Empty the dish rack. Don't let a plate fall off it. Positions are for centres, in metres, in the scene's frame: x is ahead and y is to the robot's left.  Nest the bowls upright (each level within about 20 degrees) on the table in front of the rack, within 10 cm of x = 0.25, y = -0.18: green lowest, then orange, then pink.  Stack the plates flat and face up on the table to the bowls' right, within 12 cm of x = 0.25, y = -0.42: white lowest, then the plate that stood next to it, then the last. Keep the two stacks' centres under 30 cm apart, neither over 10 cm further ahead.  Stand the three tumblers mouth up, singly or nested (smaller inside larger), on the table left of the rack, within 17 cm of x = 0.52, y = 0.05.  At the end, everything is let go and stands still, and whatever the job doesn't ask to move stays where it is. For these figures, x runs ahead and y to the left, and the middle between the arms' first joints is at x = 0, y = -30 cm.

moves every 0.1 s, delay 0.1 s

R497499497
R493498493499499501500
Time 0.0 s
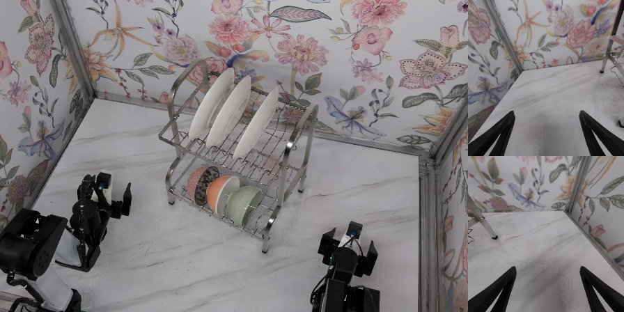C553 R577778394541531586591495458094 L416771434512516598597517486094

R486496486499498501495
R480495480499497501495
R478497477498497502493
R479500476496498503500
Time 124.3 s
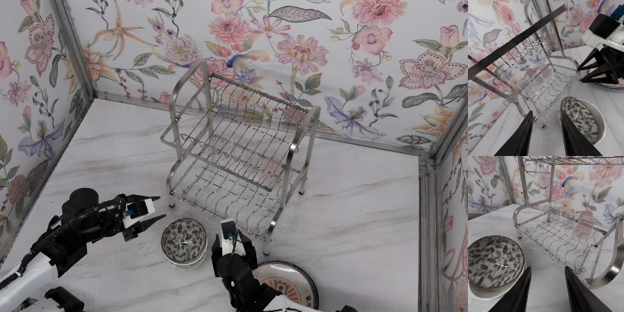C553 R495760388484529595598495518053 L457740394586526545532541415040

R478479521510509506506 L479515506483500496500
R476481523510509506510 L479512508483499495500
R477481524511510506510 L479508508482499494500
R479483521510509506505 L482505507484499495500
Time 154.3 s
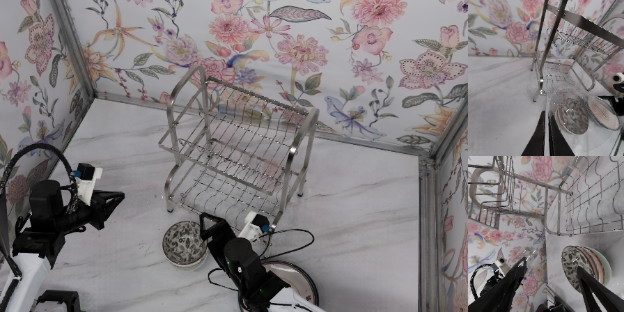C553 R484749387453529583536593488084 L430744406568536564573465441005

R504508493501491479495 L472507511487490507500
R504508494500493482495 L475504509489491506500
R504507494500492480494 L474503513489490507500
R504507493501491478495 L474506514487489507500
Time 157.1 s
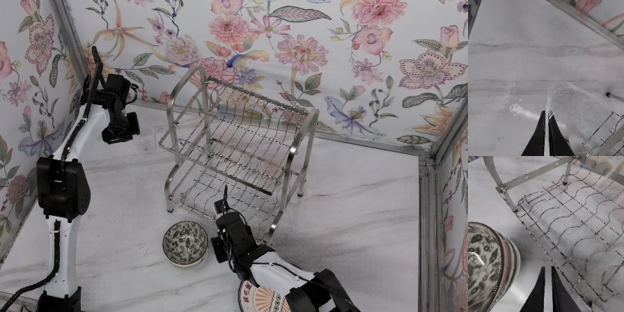C553 R492780398473569567592499538009 L423772469504595530597489522005

R502500508 L498519485492501503500
R504500509 L498520485493501502500
R505499509 L498522485493501502500
R507499512500503501500 L499514485494502502500
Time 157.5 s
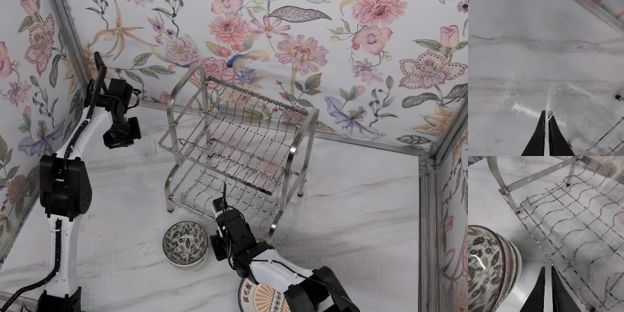C553 R491780399471570566591500540009 L422777468503596527597491523005

R508498514500504501500 L499506488495502502500
R509498514500504500500 L499502488495502502500
R509498515500504500500 L499501487495502502500
R509498515501504500500 L499502486494502502500
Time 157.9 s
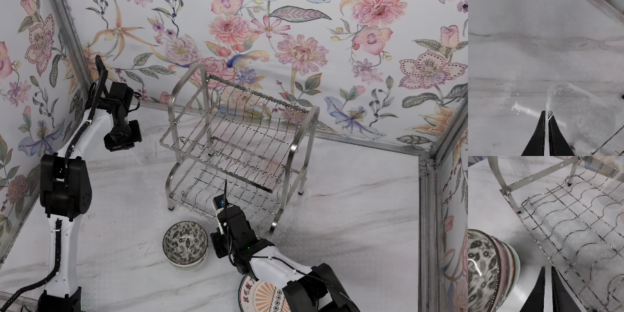C553 R492780401470570565591501541009 L422778468503596527597490523005

R509498514500504500500 L499502486494502502500
R509498511500504500500 L499502486494501502500
R509498509500504500500 L499501488495501502500
R508498507500504500500 L499500491497501501500
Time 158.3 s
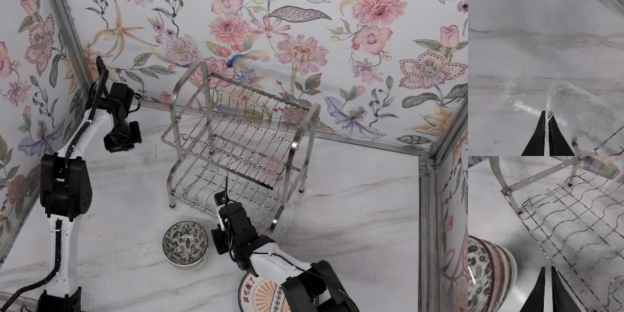C553 R492780403470570565591501541009 L422779466502597524597492523005

R508498507500504500500 L499499495
R508499507500505500500 L499498498
R508499507500505499500 L499498499
R507499506500504499500 L499498499
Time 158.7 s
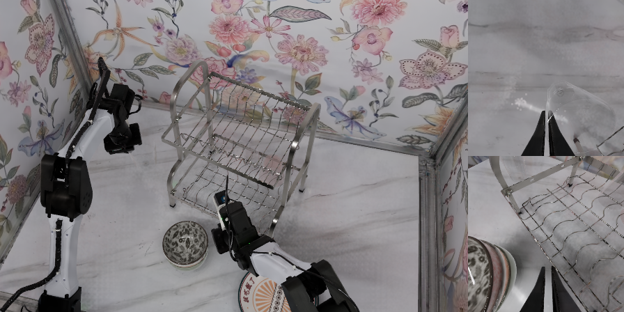C553 R492780403470569565591501541009 L422779465502597522597493522005

R507499504500504499500 L499498500
R506500502500503499500 L499497500
R504501500 L500496502
R503501499 L500495502
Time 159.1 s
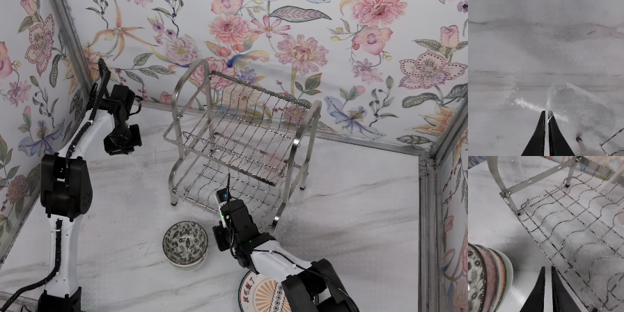C553 R493780405472569566592501539009 L422780464501598521597494522005

R502501499 L500495502
R501501499 L500496502
R501501499 L500497502
R500501498 L501498501
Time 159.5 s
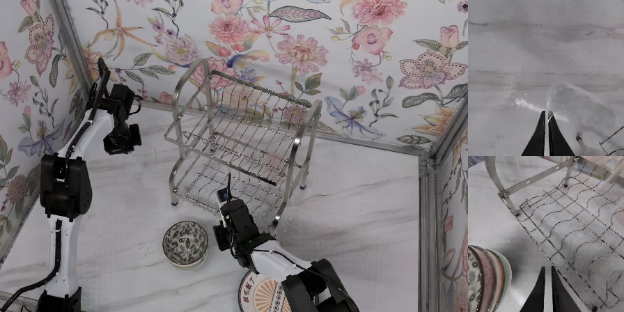C553 R494780405473569567593500537009 L422779465502597522597493522005

R500501498
R500501498
R500501498
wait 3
R499498495
R499495491
R498486486502501501500
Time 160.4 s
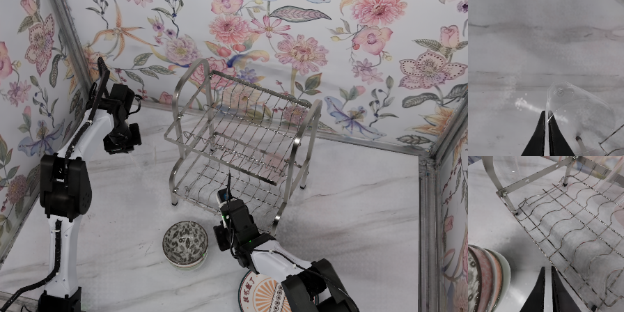C553 R494780405474570567593500537009 L422779465502597523597493522005

R497478481504502501500
R496467484508507502510
R492463486511510503510
R491468492513513503516
